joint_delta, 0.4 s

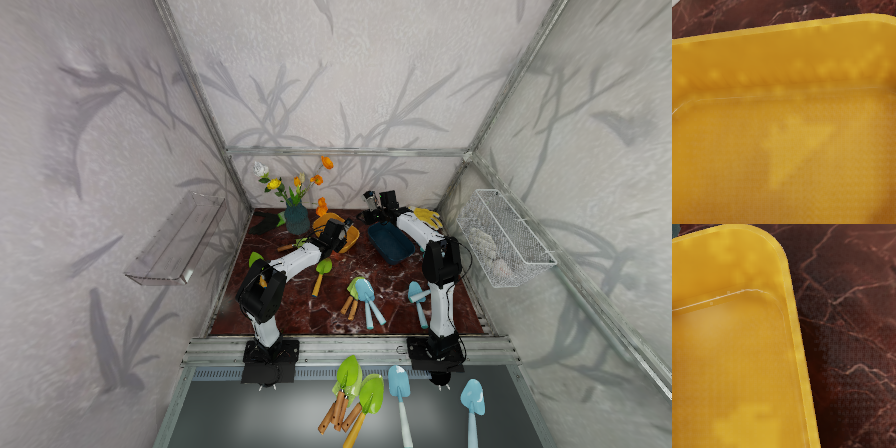R joints 20 125 107 -25 -26 -3, 539 -60 171, 50 61 -62, 60 -76 -26, 36. L joints -34 101 70 -10 -11 17, 427 55 162, 73 -26 -63, -56 -75 -35, 38. Camera -128 79 895, 65 -2 -76, -1 -100 1

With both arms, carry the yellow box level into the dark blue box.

R504575634398441478495 L488540577432531542495
